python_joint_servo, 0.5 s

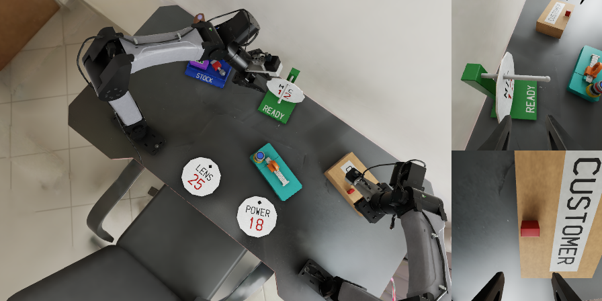R joints 18 91 64 -61 1 -60, 265 -315 85, 2 0 -100, 98 -21 2, 50. L joints -23 96 71 -27 39 39, 344 141 170, 19 -76 -63, -97 -24 1, 39. Camera -6 7 952, 15 12 -98, 63 -78 0
right.servo_j([0.309, 1.594, 1.125, -1.068, 0.025, -1.050])
right.gripper.move(0.050)
left.servo_j([-0.406, 1.668, 1.232, -0.473, 0.677, 0.673])
left.gripper.move(0.039)

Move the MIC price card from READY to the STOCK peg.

right.servo_j([0.311, 1.572, 1.138, -1.127, 0.010, -1.038])
left.servo_j([-0.363, 1.774, 1.376, -0.560, 0.635, 0.697])
left.gripper.move(0.034)
